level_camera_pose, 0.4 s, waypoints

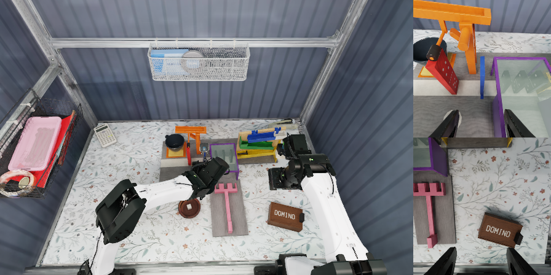R 248 707 372, -1 95 31, 100 0 2, 56. L -13 796 512, -5 52 85, 100 0 6, 50. Camera 925, -1 78 63, 100 1 0
R562677343499595531600500502056 L497699378495552585600500506050

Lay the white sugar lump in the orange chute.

R562677343499595531600500502057 L488702355492571570599498513044
